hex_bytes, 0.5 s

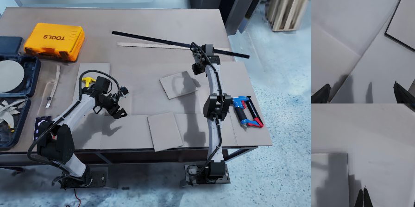R 276 897 718, -5 87 49, 94 -13 32, 0. L -177 867 421, 46 88 14, 59 -18 -79, 92. Camera 985, 1 89 47, 100 -1 0

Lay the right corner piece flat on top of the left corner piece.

7F57FC80A80B7E87FBFFF80080080080080080000E
